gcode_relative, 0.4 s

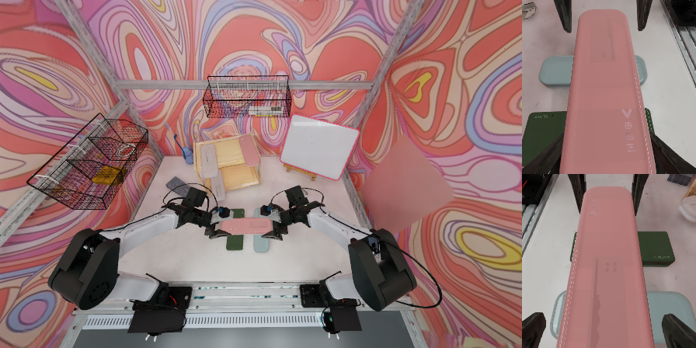R 236 -76 110, -1 80 -60, 100 0 -2, 92. L 237 71 101, -2 -79 -61, -100 2 1, 69. Camera -50 -58 795, 63 -1 -77, -1 -100 0

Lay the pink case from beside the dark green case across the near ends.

T1 G91 G1 X21.5 Y-12.6 Z53.6 A0.5 B0.2 C-8.8 S93.0
T2 G91 G1 X-15.4 Y0.0 Z-13.4 A1.4 B0.3 C0.7 S27.9
